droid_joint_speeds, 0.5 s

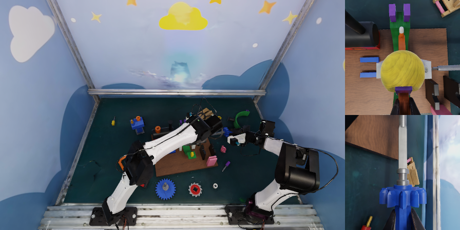R joints -17 95 47 -1 -51 -114, 390 -287 105, 62 63 -47, 54 10 84, 18. L joints -56 124 121 -75 -25 -64, 311 -45 163, 47 8 -88, 17 -99 0, 12. Camera -132 60 879, 64 -2 -77, -1 -100 2

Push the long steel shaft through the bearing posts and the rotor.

[0.02, -0.01, -0.02, 0.03, 0.01, 0.03, 0.96, 0.00, -0.03, -0.16, 0.14, 0.00, 0.00, 1.00]
